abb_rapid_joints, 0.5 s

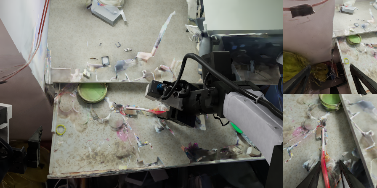R joints 2 110 63 -30 -33 -71, 365 -124 17, 16 56 -81, 97 -23 3, 43. L joints 3 56 18 1 11 8, 296 211 93, 80 -16 -58, -19 -98 0, 90. Camera 147 3 718, 34 -10 -93, -3 -100 9
T_ROB_R: MoveAbsJ [2.0,110.4,63.0,-30.2,-33.3,-71.1], vmax, fine, tool0;
T_ROB_R: g_MoveTo 42.7;
T_ROB_L: MoveAbsJ [2.8,56.0,18.3,0.7,11.4,8.1], vmax, fine, tool0;
T_ROB_L: g_MoveTo 90.3;

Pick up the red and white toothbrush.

T_ROB_R: MoveAbsJ [2.0,110.3,62.8,-30.0,-33.0,-71.1], vmax, fine, tool0;
T_ROB_R: g_MoveTo 0.0;
T_ROB_L: g_MoveTo 91.4;
